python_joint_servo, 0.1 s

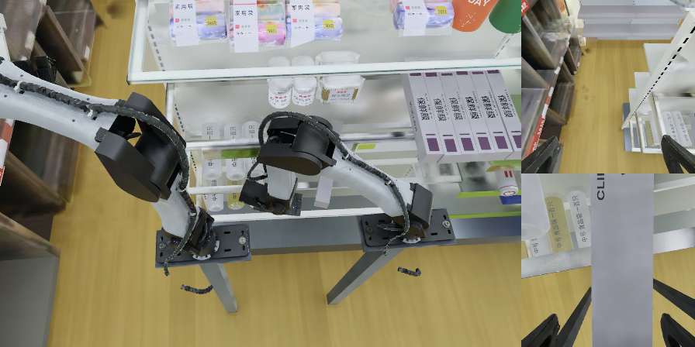R joints 67 152 58 11 24 77, 188 35 33, 41 -7 -91, -20 -98 -2, 93. L joints 65 91 95 -61 50 49, 267 508 575, 84 1 -54, 1 -100 0, 93. Camera -256 122 1132, 44 -4 -90, -8 -100 0
right.servo_j([1.162, 2.657, 1.007, 0.187, 0.412, 1.351])
right.gripper.move(0.093)
left.servo_j([1.142, 1.587, 1.657, -1.068, 0.866, 0.863])
left.gripper.move(0.093)

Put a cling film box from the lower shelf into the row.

right.servo_j([1.145, 2.685, 1.008, 0.206, 0.400, 1.324])
